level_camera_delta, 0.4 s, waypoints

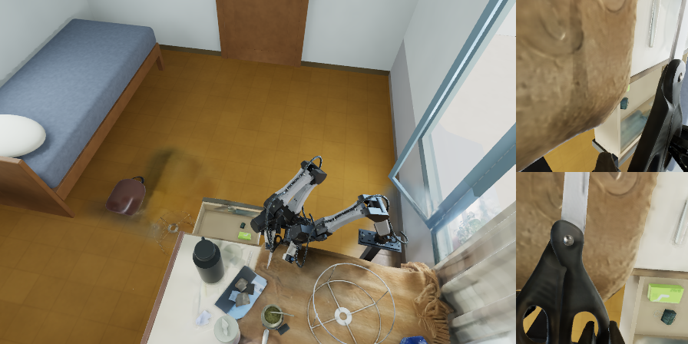R 55 1417 643, -2 99 -16, -100 -1 9, 12. L 116 1441 626, -67 73 13, -71 -68 18, 0. Camera 1500, 0 81 59, 100 0 0

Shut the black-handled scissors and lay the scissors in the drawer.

R503501501501500498488 L489490503500501505500
